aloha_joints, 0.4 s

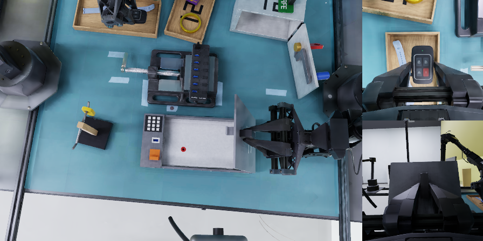R joints 45 14 61 -140 99 170, -153 -128 212, -3 94 34, 100 3 -1, 14. L joints 44 0 43 -37 31 75, 193 178 57, 0 -44 -90, -100 3 -1, 40. Camera -250 14 790, 20 1 -98, 8 -100 1
[0.774, 0.006, 0.757, -0.641, 0.541, 1.307, 0.57, 0.788, 0.251, 1.064, -2.436, 1.729, 2.965, 0.20]

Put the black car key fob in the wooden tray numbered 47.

[0.791, 0.019, 0.766, -0.649, 0.530, 1.310, 0.41, 0.788, 0.251, 1.064, -2.436, 1.729, 2.965, 0.11]
